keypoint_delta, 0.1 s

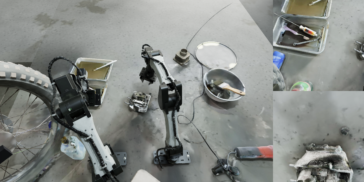R 58 828 622, -15 99 5, 92 15 -36, 39. L -223 598 386, -8 71 70, 100 7 4, 94. Camera 968, 0 83 56, 100 1 0

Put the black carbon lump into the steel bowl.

R531509502514509480513495455 L500500500500499500500499500
